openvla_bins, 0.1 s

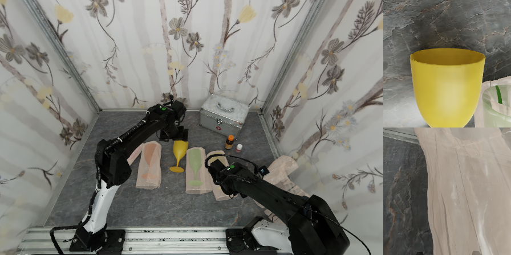R 261 229 689, 72 10 68, 38 77 -51, 35. L -75 66 816, 17 51 84, 98 -3 -19, 94. Camera 797, 0 -63 -78

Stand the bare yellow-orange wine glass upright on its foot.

118 126 121 124 121 122 97 130 134 137 124 126 131 255
